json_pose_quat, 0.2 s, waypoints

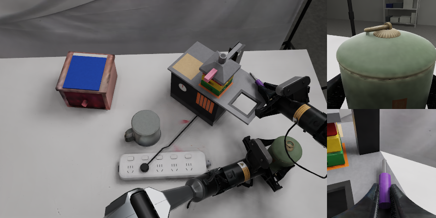R 472 -280 168, 83 43 -36, 46 -89 1, 13. L 323 -336 43, 38 -91 -14, -92 -38 0, 81. Camera 8 6 847, 51 -1 -86, -2 -100 0
{"right": {"position": [0.472, -0.280, 0.168], "rotation": [0.129, -0.801, -0.201, -0.549], "gripper": 0.013}, "left": {"position": [0.323, -0.336, 0.043], "rotation": [0.363, 0.627, -0.421, 0.546], "gripper": 0.081}}

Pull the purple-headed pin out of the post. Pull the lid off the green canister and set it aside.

{"right": {"position": [0.468, -0.281, 0.162], "rotation": [0.135, -0.801, -0.198, -0.549], "gripper": 0.000}, "left": {"rotation": [0.364, 0.627, -0.420, 0.546], "gripper": 0.040}}
